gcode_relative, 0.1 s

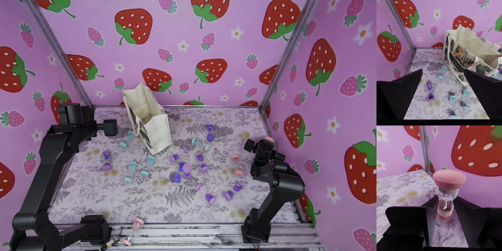R 392 -461 75, 78 -52 -35, -56 -83 1, 25. L 353 311 310, 80 2 -60, 2 -100 0, 86. Camera -116 -43 872, 63 -1 -78, -1 -100 0

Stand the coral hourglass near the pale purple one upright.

T1 G91 G1 X0.2 Y0.4 Z-3.8 A0.0 B-0.2 C0.0 S0.0
